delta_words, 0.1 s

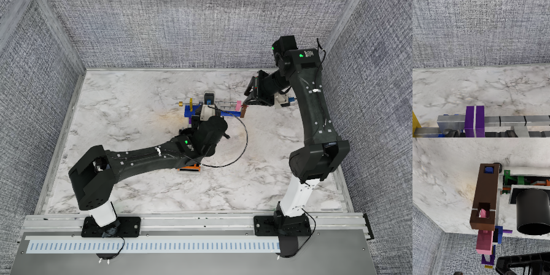R 148 642 507, -53 83 17, -12 12 -98, 31. L 20 675 494, 6 21 98, 100 0 -6, 34. Camera 923, 2 87 48, 100 -2 0

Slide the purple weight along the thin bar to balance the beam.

R right 0 tipaway 0 open 1 L away 3 open 1
